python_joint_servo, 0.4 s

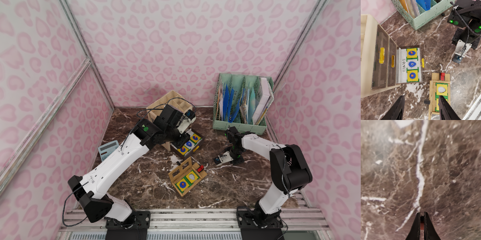R joints 16 100 60 -51 1 -90, 279 -227 33, -1 0 -100, 96 28 -1, 8. L joints -43 84 95 -61 1 5, 274 45 308, 45 -45 -77, -74 -67 -3, 48. Camera -117 55 887, 64 1 -77, 0 -100 -1
right.servo_j([0.283, 1.741, 1.043, -0.884, 0.010, -1.579])
right.gripper.move(0.008)
left.servo_j([-0.743, 1.474, 1.665, -1.067, 0.026, 0.083])
left.gripper.move(0.048)

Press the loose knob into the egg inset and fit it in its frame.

right.servo_j([0.159, 1.715, 1.104, -1.030, 0.070, -1.513])
right.gripper.move(0.000)
left.servo_j([-0.815, 1.623, 1.639, -0.933, 0.070, 0.265])
left.gripper.move(0.028)
